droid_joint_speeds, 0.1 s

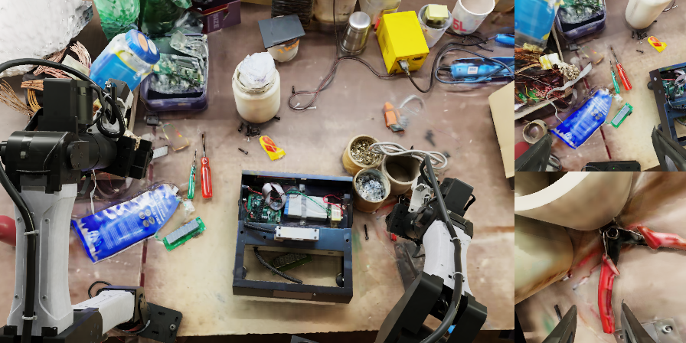R joints -16 103 62 -36 -14 -11, 356 -286 37, 29 18 -94, -2 -98 -19, 39. L joints 13 76 98 -86 7 12, 266 274 308, 46 -1 -89, -1 -100 1, 92. Camera 19 -42 1019, 35 10 -93, 27 -96 0

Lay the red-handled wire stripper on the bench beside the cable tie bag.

[0.02, 0.05, -0.04, 0.09, 0.00, 0.02, 0.59, 0.00, 0.00, 0.00, 0.00, 0.00, 0.00, 0.00]
